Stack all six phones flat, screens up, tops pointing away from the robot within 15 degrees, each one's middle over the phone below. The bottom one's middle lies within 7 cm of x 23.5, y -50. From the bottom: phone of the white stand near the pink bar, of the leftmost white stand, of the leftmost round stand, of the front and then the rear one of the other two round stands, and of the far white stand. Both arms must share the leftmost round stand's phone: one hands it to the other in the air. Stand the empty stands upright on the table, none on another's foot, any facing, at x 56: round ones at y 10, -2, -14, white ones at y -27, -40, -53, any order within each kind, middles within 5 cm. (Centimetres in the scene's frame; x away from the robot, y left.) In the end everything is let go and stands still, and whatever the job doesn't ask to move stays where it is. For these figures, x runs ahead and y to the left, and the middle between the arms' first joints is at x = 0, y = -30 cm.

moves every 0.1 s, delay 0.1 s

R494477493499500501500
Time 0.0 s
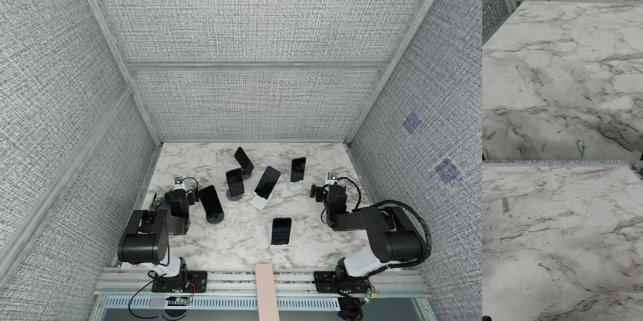C550 R598703380519542589598491484099 L428703378476540589597509522098

R489453486498501501500
R483435477498501502500
R480432473497501502500
R479452463490501501500
R480471455484502500500
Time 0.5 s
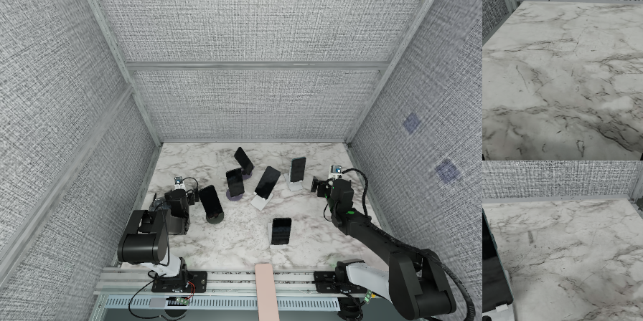C550 R590677374514537592599494487099 L428703378476540589597509522098

R479480449482502499500
R479480446483503499500
R479483443484504498500
R481486441485505498500
R482494442486506496500
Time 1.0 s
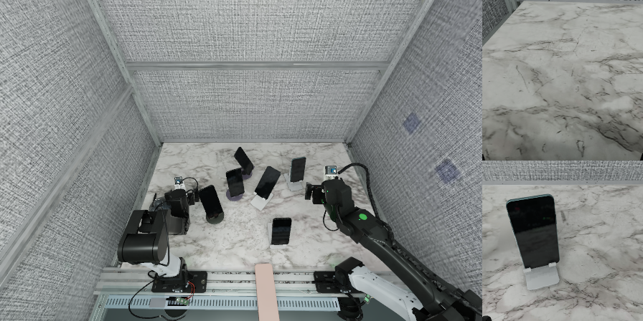C550 R571665353505554584600495498099 L428703378476540589597509522098

R484500443486507494500
R485501445489507494500
R486498446492508495500
R487500448495508496500
R487500450497508498500
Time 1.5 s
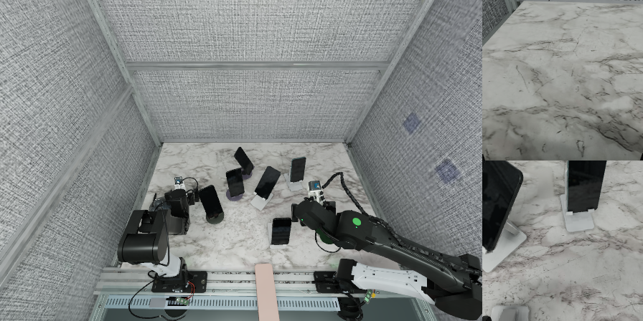C550 R554667330502567574599491506099 L428703378476540589597509522098

R488507451496508500500
R486511451494508501500
R485524455494507501500
R484535457494506501500
R494526473496506500500
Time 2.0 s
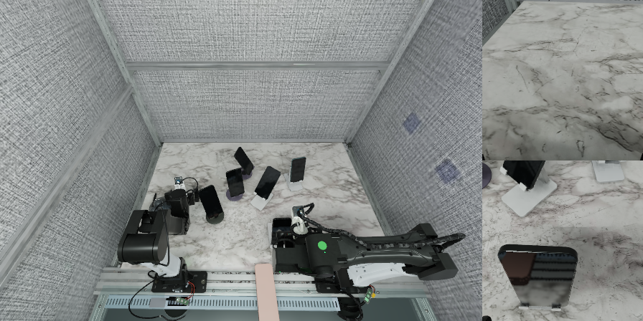C550 R541676310500573568600494507099 L428703378476540589597509522098

R504515488498506499500
R505501498499505502500
R501494499498503504500
R502494500499502503500
R503493501
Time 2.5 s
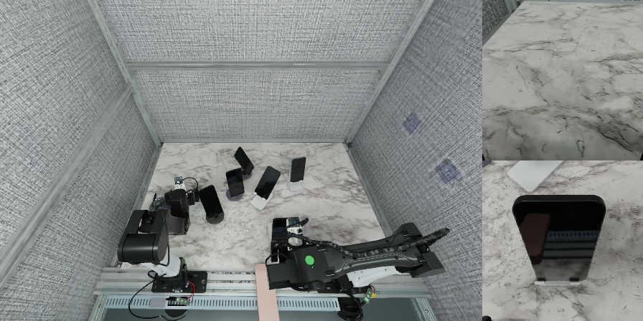C550 R539679307499576565600499503099 L428703378476540589597509522098

R505493502
R506493502
R506493502
R507493502
R507493502
R507493503
R507493503
R507493502
R507493502
R507493503
R507493503
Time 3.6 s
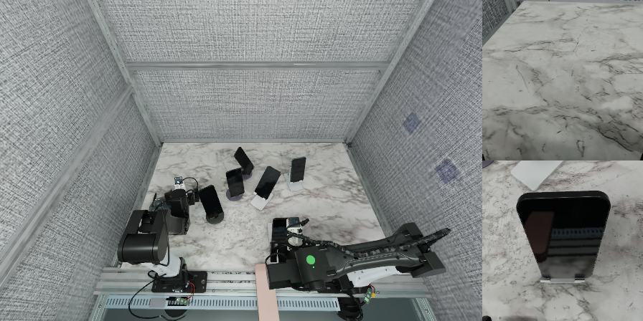C550 R539679307498576565600501503099 L428703378476540589597509522098

R504498511507500498500
R501503520513500498500
R500510530517500497500
R500511535519500496500
R497508534519499497500
R496504529516498497500
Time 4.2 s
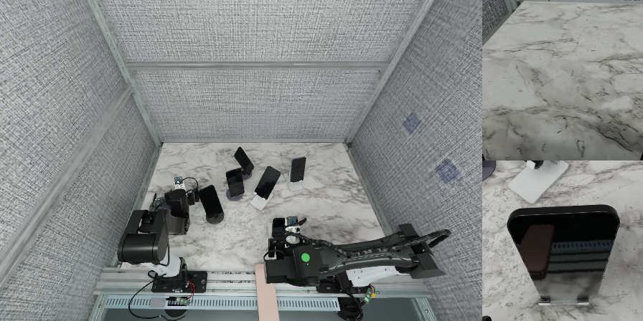C550 R538685314498570572600502501099 L428703378476540589597509522098

R498502525513498497500
R500501522510498496500
R502500519509499495500
R503499517508499495500
R504499515507499495500
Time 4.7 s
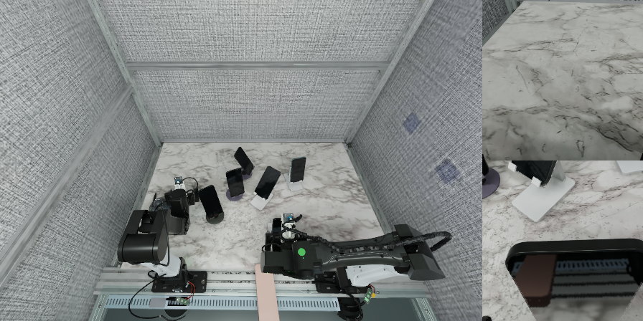C550 R536689321496565576600503503099 L428703378476540589597509522098

R506500515507499495500
R506500514507500495500
R506498513507500495500
R506496510506500496500
R508495508506500495500
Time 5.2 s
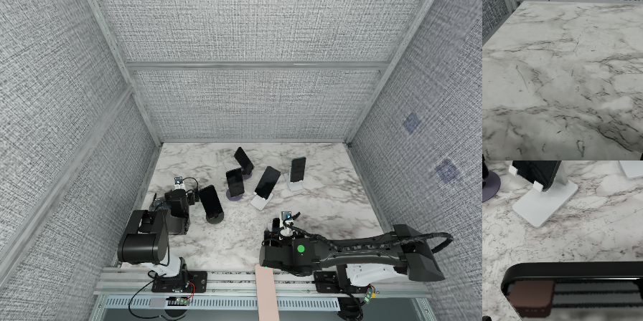C550 R535690323495564577600503504099 L428703378476540589597509522098

R509495507506501495500
R509495506506501495500
R510495506506501495500
R510495506506501495500
R510495506505501495500
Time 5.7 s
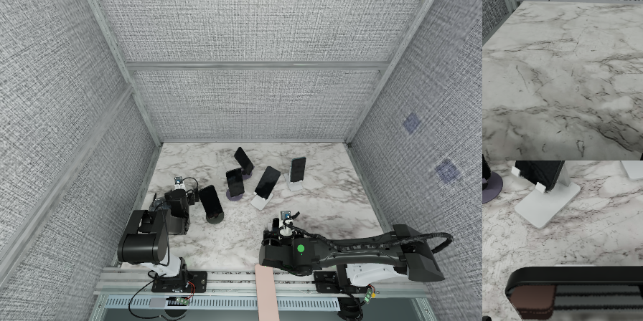C550 R535691323495564577600503504099 L428703378476540589597509522098

R510494506505501495500
R510494506505501495500
R510494506505501495500
R510494506505502495500
R510494506505502495500
R509494506505502495500
R509494506505501495500
R509493506505501496500
R509493506505502496500
R509493506505502496500
R509493506505502496500
R509493506505502496500
R509493506505501496500
R508494505504501496500
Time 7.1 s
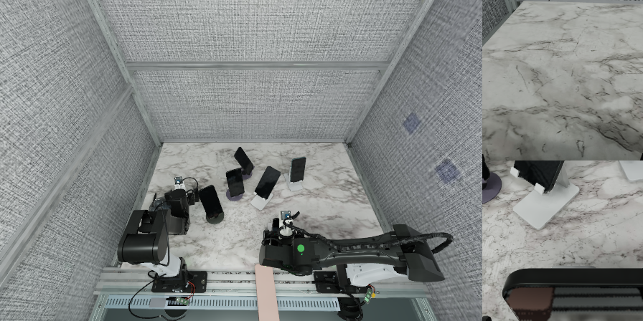C550 R536690324496563578600501504099 L428703378476540589597509522098

R507495503503501497500
R506496502503501497500
R505496502502500498500
R504496502
R503496502
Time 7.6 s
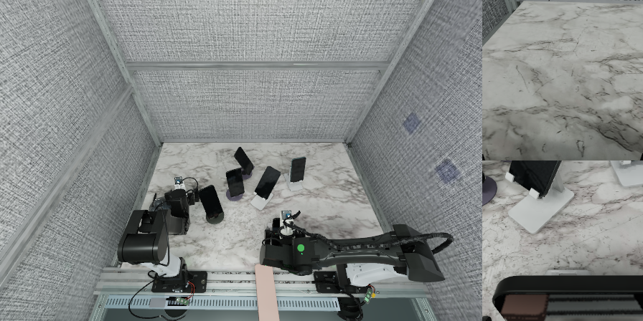C550 R537690325497562578600500504099 L428703378476540589597509522098

R503497502
R503497501
R503497501
R503497501
R503497501
R503497501
R503497501
R503498501
R502499501
hold
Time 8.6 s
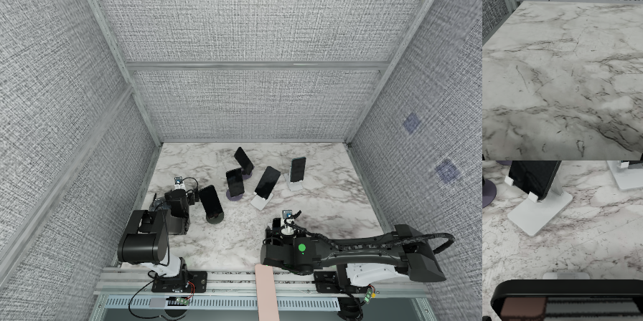C550 R537689325498561579600499504099 L428703378476540589597509522098

hold
hold
R501501500500500499460
R501501500500501499460
R501501500500501499460
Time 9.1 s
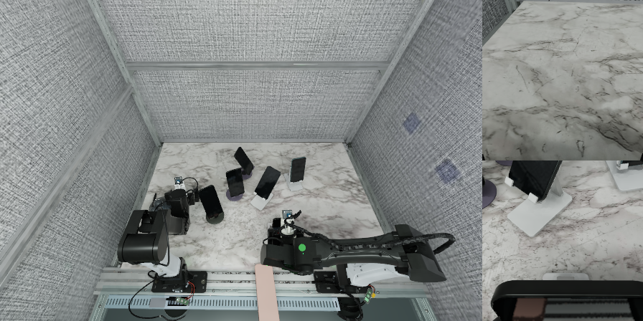C550 R538689325498561579600498504073 L428703378476540589597509522098

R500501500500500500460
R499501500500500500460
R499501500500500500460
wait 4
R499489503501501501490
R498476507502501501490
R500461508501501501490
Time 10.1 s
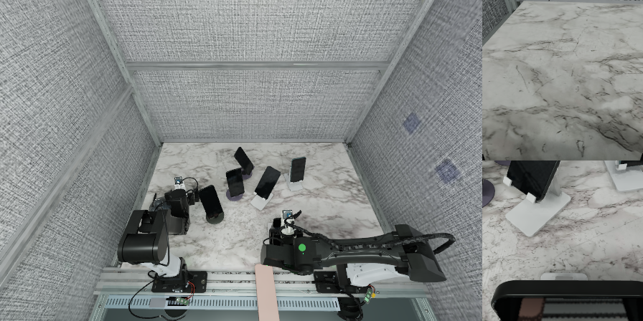C550 R538687326500561579600497503073 L428703378476540589597509522098

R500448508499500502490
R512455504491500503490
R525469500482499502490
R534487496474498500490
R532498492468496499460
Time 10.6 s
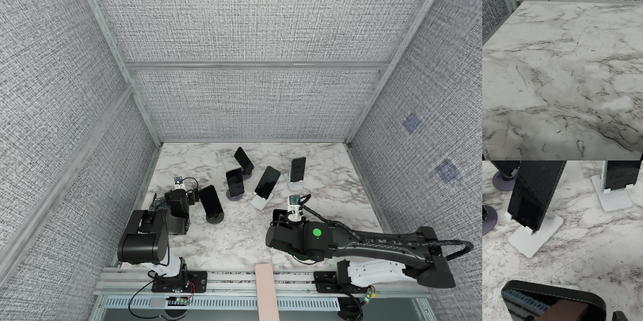C550 R546672330501569572600502497025 L428703378476540589597509522098

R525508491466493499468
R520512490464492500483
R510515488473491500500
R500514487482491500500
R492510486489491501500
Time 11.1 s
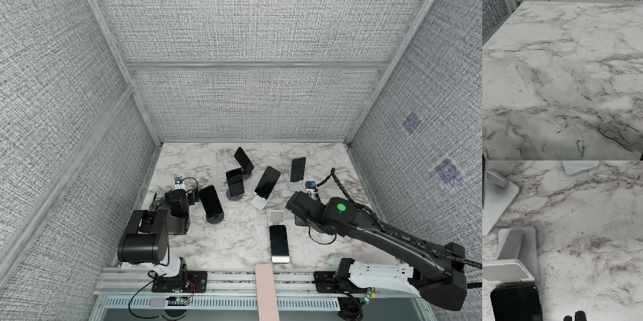C550 R557675331504586550600498495000 L428703378476540589597509522098

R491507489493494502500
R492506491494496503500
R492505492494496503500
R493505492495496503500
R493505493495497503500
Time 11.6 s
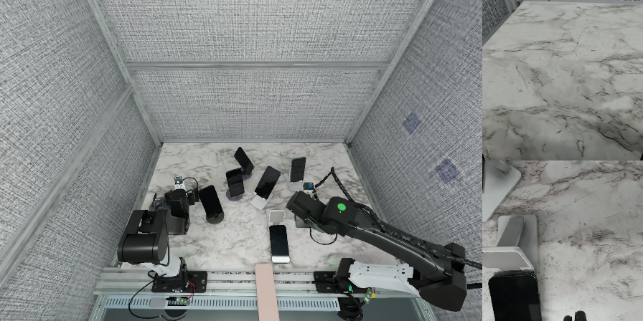C550 R556675330503588548600497498000 L428703378476540589597509522098

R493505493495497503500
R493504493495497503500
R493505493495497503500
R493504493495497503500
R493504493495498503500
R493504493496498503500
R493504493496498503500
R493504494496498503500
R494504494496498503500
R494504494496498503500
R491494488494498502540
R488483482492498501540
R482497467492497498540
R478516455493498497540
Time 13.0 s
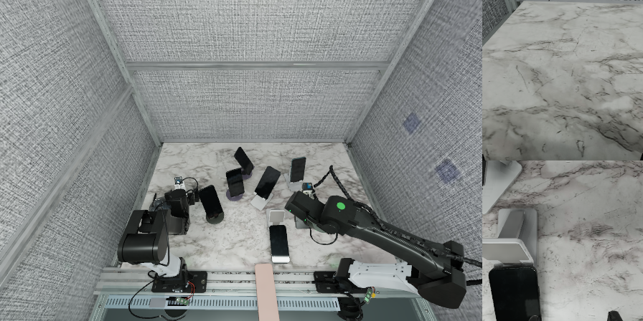C550 R552672325502589545600496503056 L428703378476540589597509522098

R476534447494499497540
R474537451496503499533
R474533455498506501517
R474531456499506502507
R484522470499507503500
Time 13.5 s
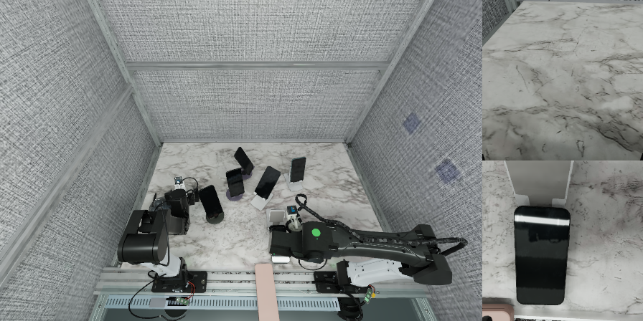C550 R541685306504590543599491509098 L428703378476540589597509522098

R493513484499507503500
R497500496500506505500
R497493500500504506500
R497493500499502505500
R497493499499501504500
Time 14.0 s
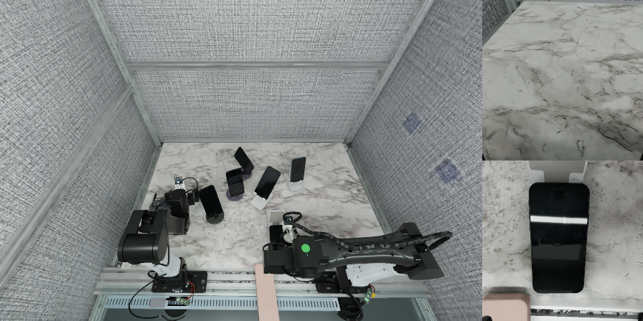C550 R539686304502590544600495505098 L428703378476540589597509522098

R497495499499501503500
R498496499
R497496498
R497496498
R497496498
R497496498
R497496498
R498497498
R499498498
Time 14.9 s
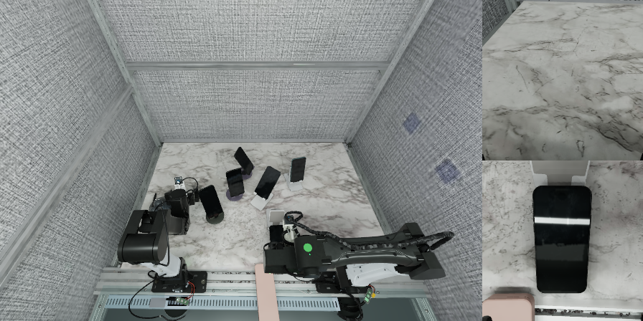C550 R539685304501590544600497505098 L428703378476540589597509522098

hold
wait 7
R501501498
hold
hold
hold
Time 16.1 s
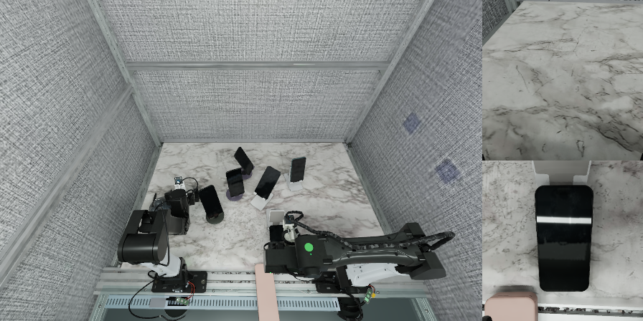C550 R539685304500590543600498504098 L428703378476540589597509522098

hold
hold
R499514507497500500500
R498527513494500500500
R497539518491500500500
R495545517490498500500
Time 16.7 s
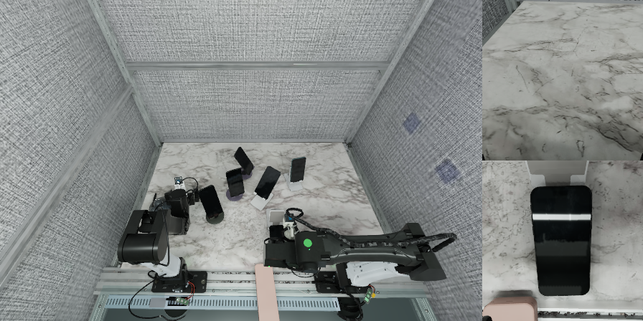C550 R540691308502593538600498500098 L428703378476540589597509522098

R490546516490496502500
R488545514491494502500
R489536509494494502500
R489531507496494502500
R490527506498495502500
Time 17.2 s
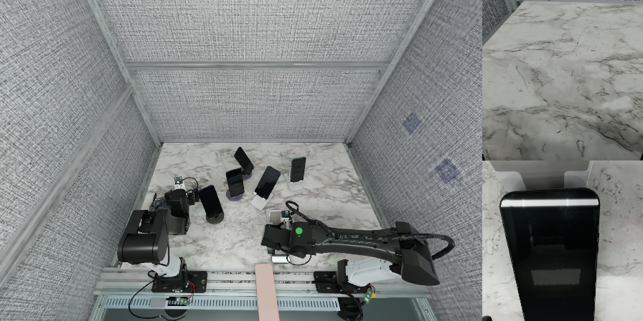C550 R539702312501595530600499501098 L428703378476540589597509522098

R494528507498497500500
R497526506498497500500
R497523505
R498520504
R498519503
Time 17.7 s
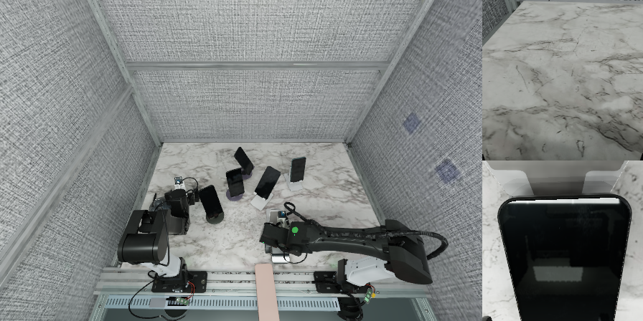C550 R538709315499596528600500502098 L428703378476540589597509522098

R500518503
R501518503
R501518503
R501515502
R502513501
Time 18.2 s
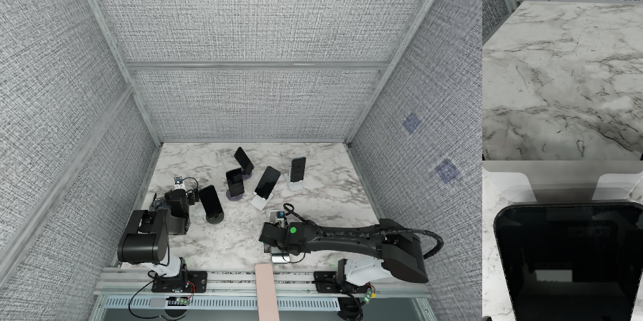C550 R537712316499596528600501503098 L428703378476540589597509522098

R502511500
R503510500
R503510500
R504510500
R504510500
R504510500
R504510499
R503510499
